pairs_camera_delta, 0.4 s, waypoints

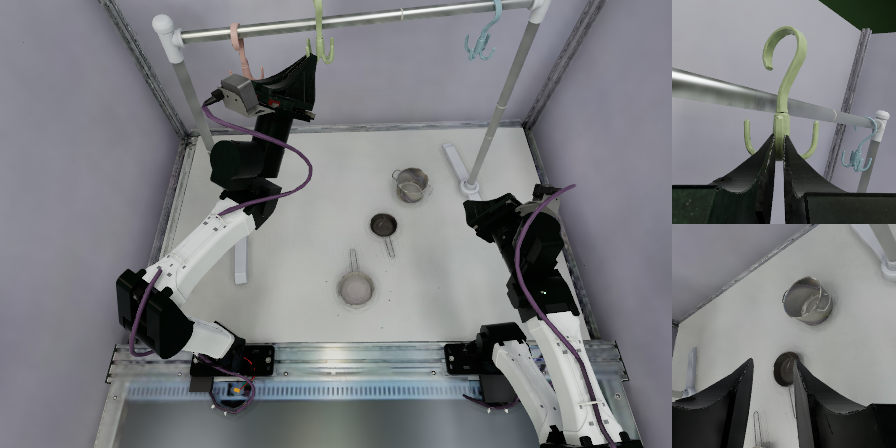R 300 -39 818, -8 -73 67, 78 37 50, 29. L -47 -264 617, 31 -90 -31, 74 43 -52, 6. Camera 973, -4 -49 -87

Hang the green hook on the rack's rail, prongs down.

R: position x=+0 y=+1 z=+0 rotation rx=+0.1 ry=-0.3 rz=+0.0 grip=+1 | L: position x=-2 y=-4 z=+21 rotation rx=-6.0 ry=+0.9 rz=-1.4 grip=-6
